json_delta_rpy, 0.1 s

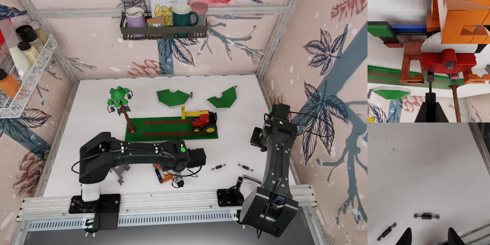R 178 -385 163, 30 -14 -94, -43 -90 -1, 41. L 165 -1 98, 53 22 -82, -38 92 1, 11. Camera -193 -48 893, 55 -3 -83, -4 -100 0

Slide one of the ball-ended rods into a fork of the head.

{"left": {"grip": 0.00}}
